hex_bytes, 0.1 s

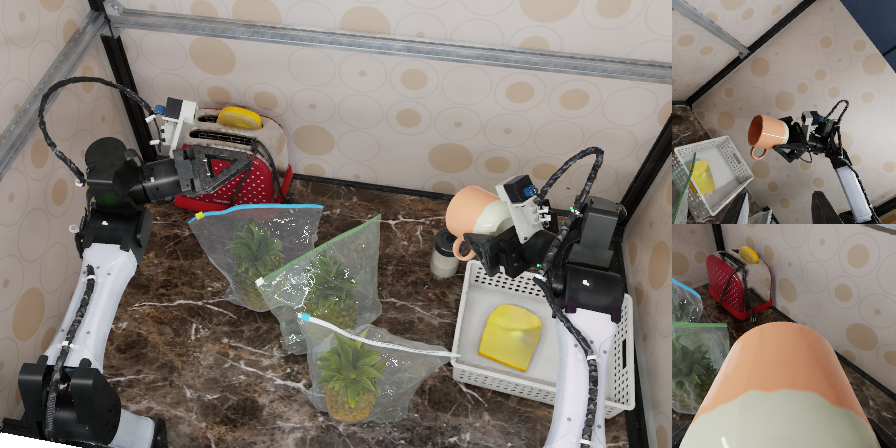R 255 774 610, -49 43 76, 82 -8 57, 89. L -141 679 657, 97 -8 24, 9 -78 -61, 37. Camera 1168, 0 79 62, 100 -1 0

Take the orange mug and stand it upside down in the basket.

78987B7CF7B877681A7A98008008008008008009AF
